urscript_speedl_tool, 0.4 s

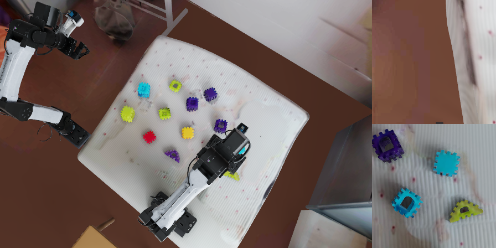R 142 938 204, 28 90 34, 78 0 -63, 82. L -420 918 616, 29 87 39, 80 0 -60, 95. Camera 1234, 0 95 31, 100 0 0

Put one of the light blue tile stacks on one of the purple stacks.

speedl(in_tool([-0.042, -0.094, 0.103, -0.16, -0.15, 0.36]), a=5) # right
rq_move(34) # right
speedl(in_tool([0.000, 0.000, 0.000, 0.00, 0.00, 0.00]), a=5) # left
rq_move(0) # left
